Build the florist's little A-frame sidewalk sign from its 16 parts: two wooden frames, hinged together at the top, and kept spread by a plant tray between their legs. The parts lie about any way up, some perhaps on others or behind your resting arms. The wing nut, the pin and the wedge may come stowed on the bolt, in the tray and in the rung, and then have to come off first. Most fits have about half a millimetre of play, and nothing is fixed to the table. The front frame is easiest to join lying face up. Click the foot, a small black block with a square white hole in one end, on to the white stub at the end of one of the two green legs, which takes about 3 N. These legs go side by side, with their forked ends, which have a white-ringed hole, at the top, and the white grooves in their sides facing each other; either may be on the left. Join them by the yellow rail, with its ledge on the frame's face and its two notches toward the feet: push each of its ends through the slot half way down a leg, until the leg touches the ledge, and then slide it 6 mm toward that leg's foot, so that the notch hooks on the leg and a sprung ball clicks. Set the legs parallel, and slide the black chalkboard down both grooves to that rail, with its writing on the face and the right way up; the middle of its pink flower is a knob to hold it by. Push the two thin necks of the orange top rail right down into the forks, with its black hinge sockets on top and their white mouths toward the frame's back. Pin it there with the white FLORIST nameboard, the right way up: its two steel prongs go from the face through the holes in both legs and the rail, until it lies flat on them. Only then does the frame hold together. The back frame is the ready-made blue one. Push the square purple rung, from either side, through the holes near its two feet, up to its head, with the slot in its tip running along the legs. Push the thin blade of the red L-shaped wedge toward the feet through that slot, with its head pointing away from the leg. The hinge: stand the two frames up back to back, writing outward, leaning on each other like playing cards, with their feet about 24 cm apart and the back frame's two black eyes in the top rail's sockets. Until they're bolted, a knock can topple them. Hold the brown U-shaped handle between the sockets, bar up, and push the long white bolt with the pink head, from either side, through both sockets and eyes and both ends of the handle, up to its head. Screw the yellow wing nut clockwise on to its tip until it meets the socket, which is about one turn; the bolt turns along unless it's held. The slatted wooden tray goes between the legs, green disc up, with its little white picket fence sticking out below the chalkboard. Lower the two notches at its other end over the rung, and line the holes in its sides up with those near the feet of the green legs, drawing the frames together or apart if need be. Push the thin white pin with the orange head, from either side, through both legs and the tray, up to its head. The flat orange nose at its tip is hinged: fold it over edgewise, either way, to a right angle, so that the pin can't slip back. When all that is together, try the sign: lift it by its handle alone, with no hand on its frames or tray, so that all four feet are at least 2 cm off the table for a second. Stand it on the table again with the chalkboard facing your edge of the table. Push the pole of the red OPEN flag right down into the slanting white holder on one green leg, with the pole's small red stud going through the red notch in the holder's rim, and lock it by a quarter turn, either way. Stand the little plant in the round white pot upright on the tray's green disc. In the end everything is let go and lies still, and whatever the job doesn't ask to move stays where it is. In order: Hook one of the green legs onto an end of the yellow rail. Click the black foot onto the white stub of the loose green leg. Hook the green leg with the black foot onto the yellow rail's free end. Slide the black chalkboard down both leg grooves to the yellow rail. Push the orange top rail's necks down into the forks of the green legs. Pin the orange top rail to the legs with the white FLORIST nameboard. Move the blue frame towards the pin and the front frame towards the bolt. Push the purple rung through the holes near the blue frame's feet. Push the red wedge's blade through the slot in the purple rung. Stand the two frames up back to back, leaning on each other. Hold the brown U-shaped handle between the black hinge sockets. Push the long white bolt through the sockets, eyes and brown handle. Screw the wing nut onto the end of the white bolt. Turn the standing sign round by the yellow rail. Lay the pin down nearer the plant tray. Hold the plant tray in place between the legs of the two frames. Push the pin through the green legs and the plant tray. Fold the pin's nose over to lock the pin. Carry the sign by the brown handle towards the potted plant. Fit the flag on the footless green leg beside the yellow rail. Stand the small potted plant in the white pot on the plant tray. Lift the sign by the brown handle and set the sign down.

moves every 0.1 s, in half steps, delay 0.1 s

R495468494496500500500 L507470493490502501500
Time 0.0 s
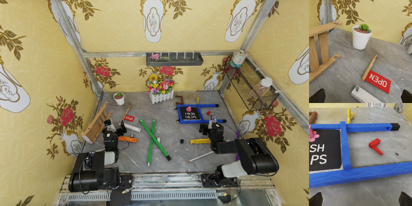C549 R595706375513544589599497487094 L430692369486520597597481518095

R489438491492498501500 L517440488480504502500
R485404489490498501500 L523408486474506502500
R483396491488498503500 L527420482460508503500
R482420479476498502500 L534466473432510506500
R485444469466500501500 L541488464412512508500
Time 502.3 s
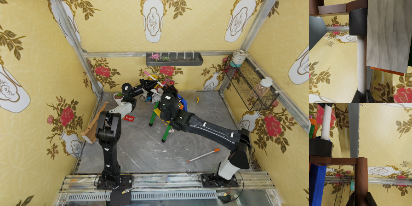C549 R521619380522501598498400502015 L502632408591475533522597513010

R496502502 L501498512504510504490
R494502501 L499498514508510497490
R494502501 L495500512511508491490
R496502498 L491502515511504487490
L487502515511500485490
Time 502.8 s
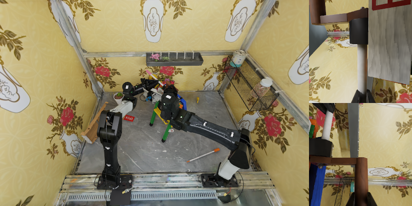C549 R521619381521501598499400502015 L504632408593475528521597515010

R502502496 L485504517502496496490
R504502496 L481504518493494509490
R504502496 L482508520485492517490
R504502496 L484508521480492524490
R504502496 L484508521487492515490
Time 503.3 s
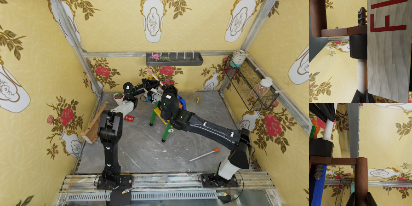C549 R521619382520501598499400501016 L506631405594477524520597515010

R504502496 L484506521492492505490
R504502498 L482504522503492488490
R504502498 L482504520510492477490
L479504518510490477490
L481504518507490483490
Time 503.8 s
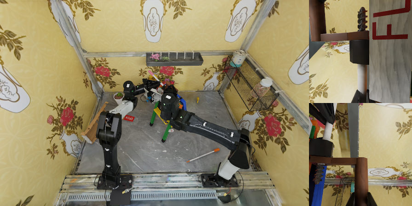C549 R521619381520501598499400501016 L507631404595480524518598513010

L483506517499492494490
L482506520494492503490
L482506522494492503490
L482506522494492501490
L482506522494492501490
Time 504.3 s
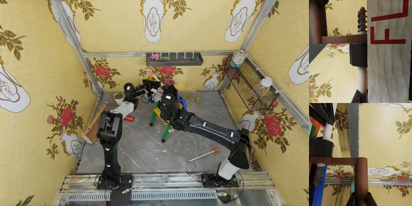C549 R521619381521501598500400501016 L507631403594476524520597516010

L482506522494492499490
L482506522494492499490
L482506522496492498490
L484506519496494498490
L484506519496494498490
L487506517496494498490
L489506517496494498490
L489506515496494498490
L489506515496494498490
L489506515496496498490
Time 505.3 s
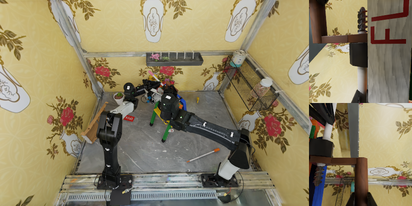C549 R521619381521501598500400501016 L507631404594477524520597515010

L493504513
L499504506
L504502500
L504502500
L504502500
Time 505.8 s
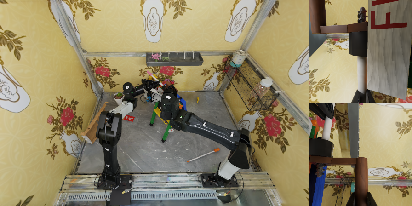C549 R521619381520501598500400501016 L505632405593477527520597514010

L504500500
L504502500
L504502498
L504502498
L504502498
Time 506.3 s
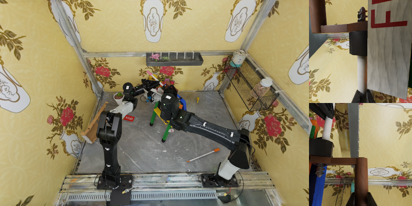C549 R521619381520501598500400501016 L505632406593476527521597514010

L504502498
hold
L502502500500500502521
L500502500500500502521
L500502500500500502517
hold
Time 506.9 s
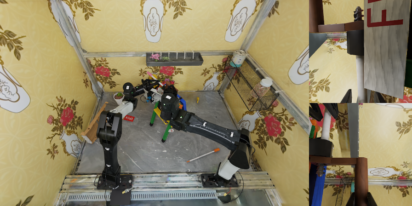C549 R521619381520501598500400501016 L505632406593476527520597514029

L500496498
L500496496
L489496507500500500506
L477496516502500500506
L465498533502502500511
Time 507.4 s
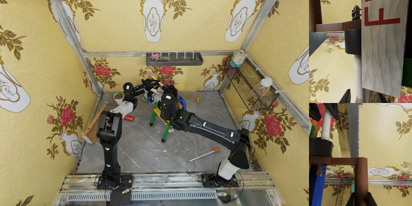C549 R521619381520501598500400501016 L505632406593477527520597515034

L450502549500500500508
L447504555498502498505
L452502552
L462496549
L466496549500504498500
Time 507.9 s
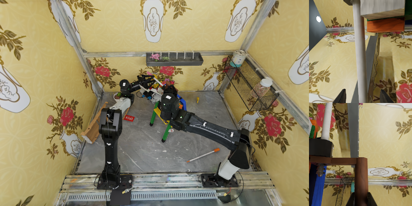C549 R521619381520501598500400501016 L497633417593476528520597516043

L468498547
L470502543498504496500
L473504536496504496500
L477504530494504499500
L481504518
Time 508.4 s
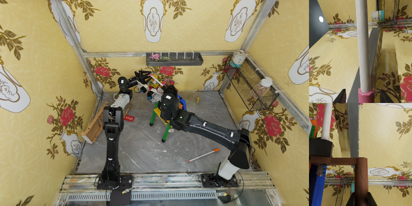C549 R521619381520501598500400501016 L493632427593474527522596517043

L483500514
L483504516
L482508520494502499500
L482514524492500499500
L480516526492500499500
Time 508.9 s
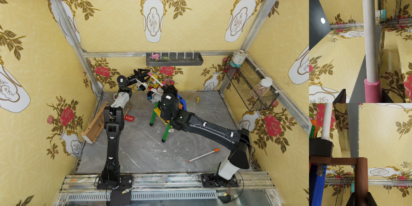C549 R521619381520501598500400501016 L491630429593473525523596518043

L482514522492500499500
L483508516492500501500
L487510509492500501500
L489510507492502501500
L490508505494502501500
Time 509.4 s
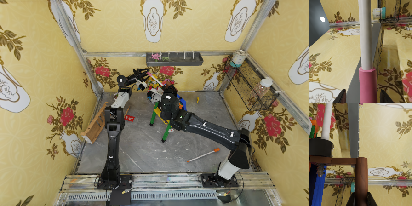C549 R521619381520501598500400501016 L490631432593473526523596517043

L488508505
L490510505
L494508505
L498506502
hold
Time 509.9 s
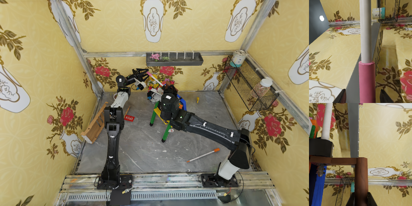C549 R521619381520501598500400501016 L488632432593473526523596515043

hold
hold
hold
L502498500502498500460
L502498500502500500460
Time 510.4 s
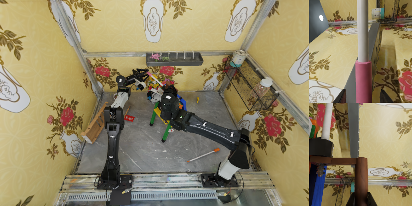C549 R521619381520501598500400501016 L488632432593474526523596514033

L502498500500500500477
L500498500502498500485
L500498500500498500485
L500498500500498500485
hold
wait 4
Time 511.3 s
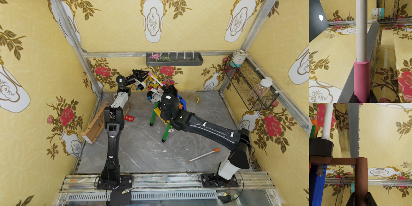C549 R521619381520501598499400501016 L488633432593474526523596513015

L500496500
L500494500
L500494500
L500496500
hold
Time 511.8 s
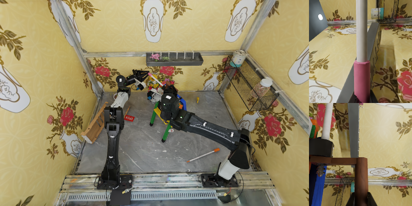C549 R521619381520501598499400501016 L488633432593474526523596513015

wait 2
L504494496506500499490
L507490493510502501490
L511490487512502497490
L512490481513502493490
L514494477510502497490
L521498470502502502490
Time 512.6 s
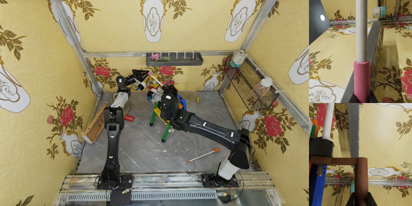C549 R521619381521501598499400501016 L488632432592472527524596517015

L529498463499504510490
L535494459499506516490
R496500502 L542492456503508512490
R494500503 L548494452507512507490
R492500503 L553494445510516503490
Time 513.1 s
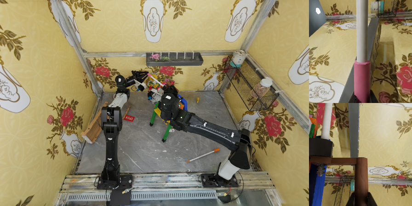C549 R522619381522501598498400502016 L487632430591475534521597514015

R492500503 L559494441514518499490
R492500503 L561494438512520503490
R492500503 L565494436511524507490
R492500503 L565494436509526509490
R492500503 L565494436509528511490
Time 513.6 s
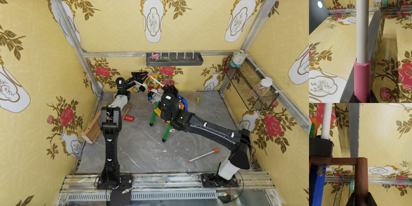C549 R522619380522501598498400502016 L487633430587471539524596516015

R492500503 L565494438509530511490
R490500503 L565494438509532511490
R490500503 L565494438509532511490
R492500503 L565494438509532511490
R492500503 L565494438509532511490
R492500503 L565494438509532511490
R492500503 L565494438509532511490
R492500503 L565494438509532511490
R492500503 L565494438509532511490
R492500503 L565494438509532511490
R492500503 L565494438509532511490
R492500503 L500500500500500500490
R492500503
R492500503 L506500495
R494500503 L507500493
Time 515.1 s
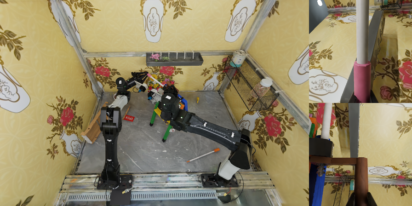C549 R522619381522501598498400502015 L487632430587471541524596516015

R494500503 L507500493
R494500503 L507500493
R496500502 L509500491
L509500489502506502490
L509500489502506502490
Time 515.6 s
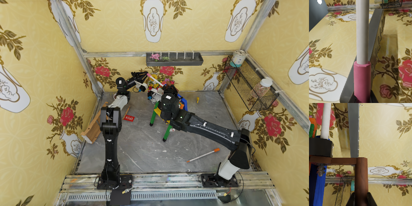C549 R522619381522501598499400501015 L486633430586471542524596516015

R500496502500496498490 L512496495504508504490
R500494502500494498490 L512494501508510503490
R500492502500494498490 L508492505512508497490
R498492500500492498490 L507494507513508493490
R498492498500494498490 L506500503506508495490
R500494496 L506500499502506500490
R502496496 L508500495495504512490
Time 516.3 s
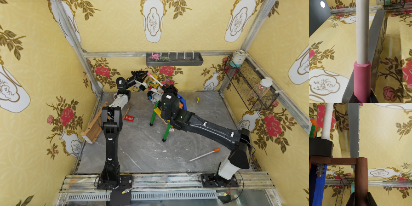C549 R521619382519501598499400501015 L486632432587469539526595518015

R504496496 L511502491490504523490
R508496497 L511500489488504527490
R510496497 L511498485490502525490
R510496497 L513500485499504510490
R508494497 L515498483508504497490
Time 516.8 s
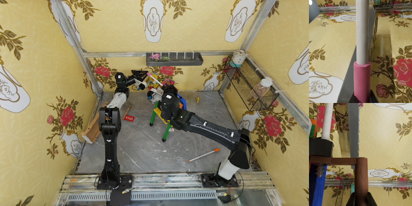C549 R521619382519501598499400501015 L486632432589481542516598510015

R506494495 L516494479519506484490
R503492494 L518490476526506476490
R501494492 L522492476522508480490
R501494492 L528496475517510484490
R506494495 L530498475506512497490
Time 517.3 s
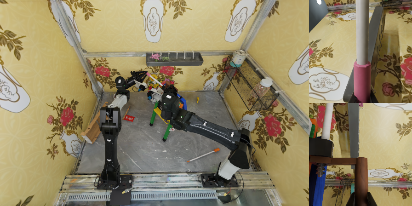C549 R521619382519501598499400501015 L485631431585470543524595519015

R508496497 L534500475499512508490
R508496495 L534502475497512510490
R506496495 L534500473497512510490
R506496495 L534496473501512510490
R506496495 L534494473505514508490
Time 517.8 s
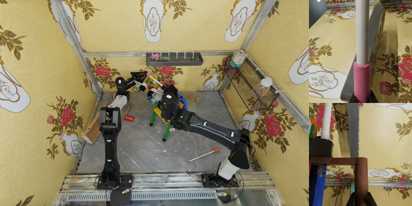C549 R521619382519501598499400501015 L485632431585472544524596516015

R506496495 L534492473505514508490
R506496495 L534492473507514507490
R506496495 L532492473506514505490
R506496495 L530492473506512505490
R506496495 L530492473506512505490
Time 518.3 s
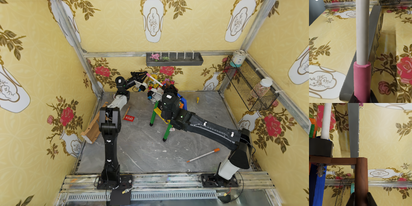C549 R521619382519501598499400501015 L485633431585473545523596514015

R506496495 L530492473506512505490
R506496495 L530492475506512505490
R506496495 L530494475506512505490
R506496495 L528494475506512503490
R506496495 L528492475506512503490
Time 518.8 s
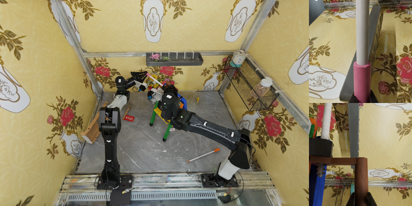C549 R521619382519501598499400502015 L485633431585474545522596514015

R506496495 L528492475506512503490
R506496495 L528492475506512503490
R506496495 L528492475506512503490
R506496495 L528492475506512503490
R506496495 L528492475506512503490
R506496495 L528492475506512503490
R502496500 L523494486506512503490
R500496502 L516494497506510503490
R500494502 L512492503506510503490
R498492500 L509496509504510504490
R498490500 L507504509502510502490
R500490502 L503508510498508500490
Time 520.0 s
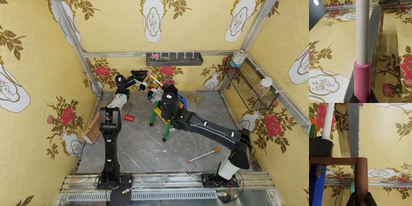C549 R521619382519501598499400502015 L486631431587474543520596518015

R500490502 L501510508498506498490
R500490500 L501510506498506498490
R498490498 L501510506498506498490
R498490498 L501510506
R500490500 L501510506
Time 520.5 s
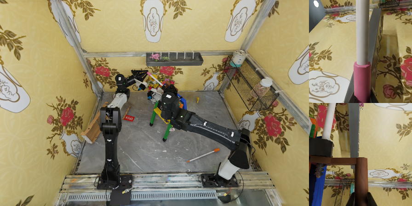C549 R521619382519502598498400502015 L487630432587474541520596518015

R502490500 L500510504
R506490497 L493510507
R508492497 L487508509
R508492497 L487508509
R508492497 L487508509
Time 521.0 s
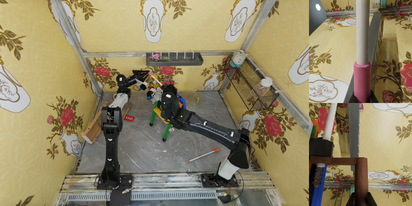C549 R520619383517502599498400502016 L489630431589474538522596517016

R508492497 L487508509
R508492497 L487506509
R508492497 L491506507
R508492497 L493506507
R510492497 L493506507
R504496500500500502490 L495506494
R500502502498500500490 L498504482
R498502500 L504504478502498498490
R496502500 L508490473510500495490
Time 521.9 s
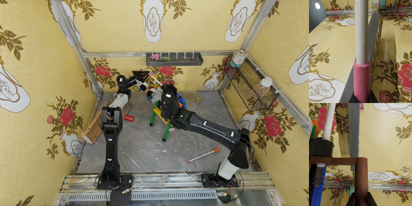C549 R520618383517502599497400503016 L489633431589474538522597513016

R496504502 L515480469518502494490
R496504502500498504490 L519480464518504494490
R496504502 L521484462512504499490
R496504502 L527488460506506503490
R496504502 L532488455501506512490
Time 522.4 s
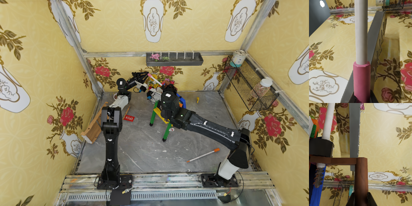C549 R520618383517503599496400503016 L487633430586469540526595517015

R496504500 L538484451500508518490
R494504501 L542484448500510520490
R492504501 L545484446500512520490
R494504503 L547486446503512512490
R492504503 L547486446508512505490
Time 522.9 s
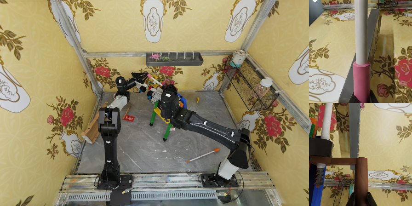C549 R521618383518503598497400503015 L487633429586476545521597513015

R494504503 L546486450510512501490
R494504501500496502490 L542486454510512499490
R494504501 L544486456510512501490
R494504501 L546486456508514503490
R494504501 L547488458506514503490
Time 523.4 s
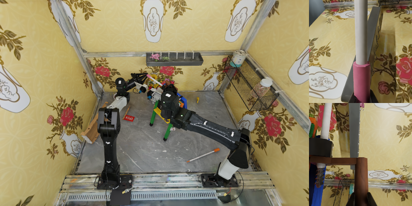C549 R521618383518503598497400503015 L486633428585474546522596515015

R494504501 L549488458506516503490
R494504501 L549488458506516503490
R494504503 L549488458506514503490
R494504503 L549488458506516503490
R494504501 L549488458506516503490
R494504501 L549488458506516503490
R494504501 L549488458504516504490
R494504503 L549488458504516504490
R494504503 L549488458506516503490
R494504503 L549488458506516503490
R494504501 L547488460505514506490
R494504501 L547488460505514506490
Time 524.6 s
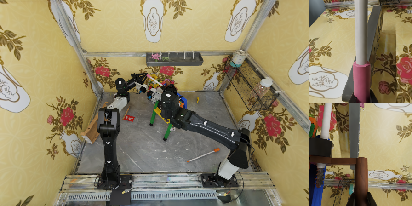C549 R521618383518503598497400503015 L486633428584473547522596516015

R494504501 L547488460505516506490
R500500500500500500490 L500500500500500500490
hold
L504500498
L504500498
R498504502502496502490 L506492497504502504490
R498506504506494503490 L508484497507504507490
R501508506506492503490 L513482491512506501490
R501508506504492504490 L521484484518508494490
R501504508502492500490 L524486478519508490490
R503500510500494498490 L530484473519510490490
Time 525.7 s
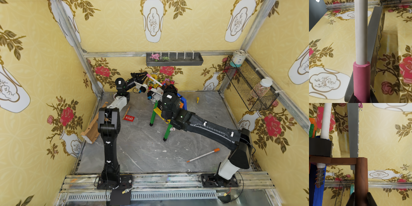C549 R521619383518501598499400501015 L486632428584471545523596519015

R503496508 L534484471510512503490
R503492508 L536486471499512516490
R498490504 L536488471490512527490
R496490500 L535486469487512535490
R492492499 L533482467498512524490
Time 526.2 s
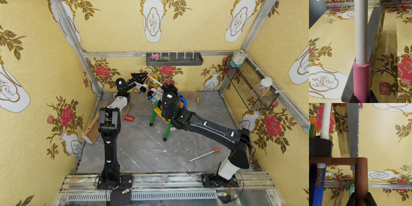C549 R521618383518501598498400501015 L486633428585474546521597515015

R490496497 L533484465507512511490
R490500497502494502490 L533486465516512495490
R492504499 L533484463525510486490
R496504504 L533486465521510486490
R499506506502494502490 L533488467515510491490
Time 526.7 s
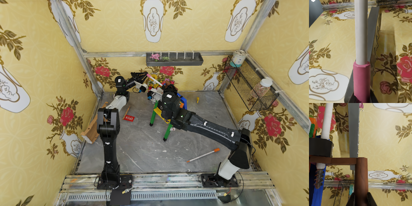C549 R521618383518501598497400502015 L486632428585476546518597516015

R498502504502494502490 L530490471506508499490
R498498504502494502490 L526494476501506506490
R496498504502494502490 L528494475499506508490
R496500504502494502490 L528494475501506508490
R496500504502494502490 L528490475503506508490
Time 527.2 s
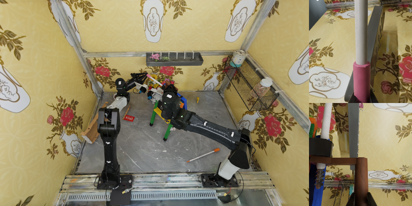C549 R521618383518501598497400502015 L486632428584472547522596518015

R496498504502494502490 L528490475505508506490
R496498504502494502490 L528490475505508506490
R496500504502494502490 L528488475505508506490
R496500502502494502490 L526488476505506506490
R496500502502494502490 L526488476506506505490
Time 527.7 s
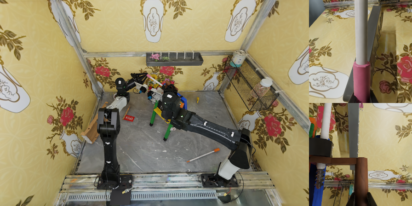C549 R521618383518501598497400502015 L486632427584474547521596516015

R494500505 L526488478506508503490
R494498505 L526488478506508503490
R494500505 L526488478506508503490
R494500505 L526488478506508503490
R494500505 L524488478506508503490
R494498505 L526488478506508503490
R494498505 L526488478506508503490
R494500505 L526488478506508503490
R494498505 L526488478506508503490
R494498505 L527486484508510503490
R494500505 L527486490508512505490
R494500505 L529484491512514501490
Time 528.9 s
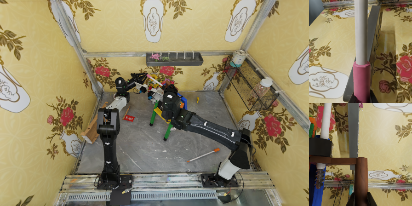C549 R521618383518501598497400501015 L486632427584475548520597516015

R494498505 L531482491516516495490
R494500505 L531488489515516493490
R492500503502494502490 L529488487513514493490
R492500503502494502490 L529490485506512501490
R494498503 L525492486499510510490
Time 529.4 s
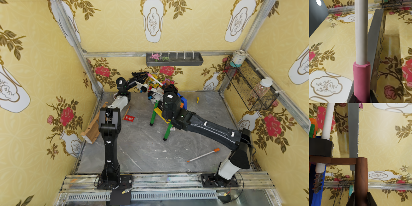C549 R521618383517501599497400501015 L488631427586471543522595521015

R496498500 L517496492493506515490
L515496491492504519490
L502496498497500510490
L492498503500496500490
L490498503504496496490
